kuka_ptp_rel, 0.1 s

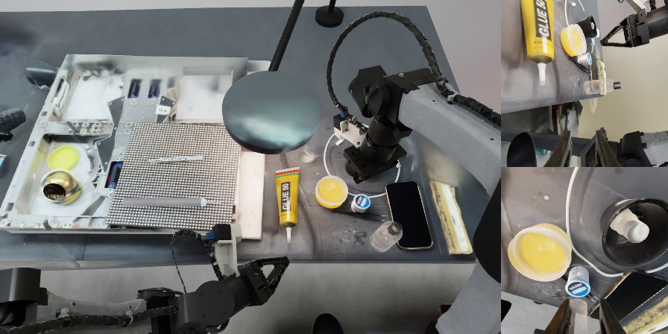R joints 16 109 87 -71 0 -12, 329 -217 88, -5 -2 -100, 46 -89 -1, 28. L joints -76 89 18 51 -21 -80, 145 -35 92, 55 -77 -32, -7 -42 90, 24. Camera -1 4 710, 49 2 -87, 1 -100 -2

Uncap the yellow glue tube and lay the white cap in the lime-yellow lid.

R: PTP_REL {A1 4.01, A2 -5.44, A3 -6.93, A4 4.72, A5 0.73, A6 8.06}
R: GRIP(28.0)
L: GRIP(24.0)
